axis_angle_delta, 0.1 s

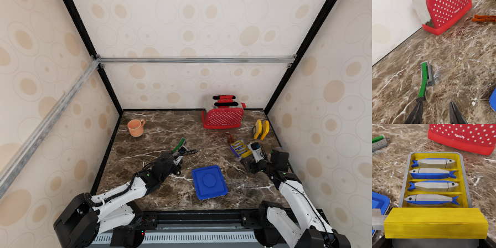R 266 -267 124, 70 37 -61, 46 -89 -2, 76. L 274 100 153, 79 -41 -46, -58 -74 -34, 33. Camera -121 66 879, 64 -1 -77, -1 -100 0

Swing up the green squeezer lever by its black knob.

right position: -2.8 -6.3 -2.9; rotation: -0.04 0.15 -0.99 3.6; gripper: 6.5
left position: 1.2 2.6 -3.4; rotation: -0.15 0.94 0.29 19.2; gripper: 4.5
